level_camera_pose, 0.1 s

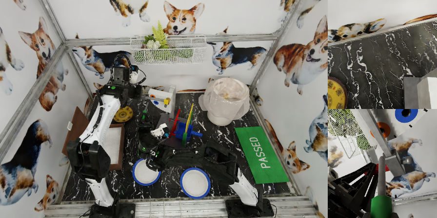R -102 634 478, -10 -8 99, -29 95 5, 18. L -136 594 610, 26 65 71, 96 -6 -29, 15. Camera 894, -1 77 63, 100 1 0
R474658370490492599471595505018 L466649402526565571596494471015

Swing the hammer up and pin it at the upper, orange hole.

R474659371493492599473596506000 L467643401518564575595508471000
